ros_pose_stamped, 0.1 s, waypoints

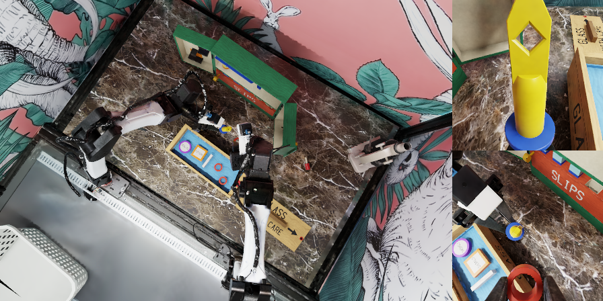R 348 -72 215, 40 57 -72, 71 -69 -15, 29. L 375 16 100, 8 -90 -43, -100 -9 0, 14. Camera 203 -116 1229, 10 7 -99, 53 -85 0
right_pose: {position: {x: 0.3484, y: -0.0715, z: 0.2147}, orientation: {x: -0.865, y: -0.335, z: -0.312, w: 0.208}}
right_gripper: {position: 0.0290}
left_pose: {position: {x: 0.3753, y: 0.0160, z: 0.1005}, orientation: {x: 0.625, y: -0.568, z: 0.395, w: 0.361}}
left_gripper: {position: 0.0145}

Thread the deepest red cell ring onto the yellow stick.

right_pose: {position: {x: 0.3715, y: -0.0406, z: 0.2293}, orientation: {x: -0.715, y: -0.543, z: -0.317, w: 0.305}}
right_gripper: {position: 0.0248}
left_pose: {position: {x: 0.3751, y: 0.0161, z: 0.1003}, orientation: {x: 0.626, y: -0.568, z: 0.395, w: 0.361}}
left_gripper: {position: 0.0000}
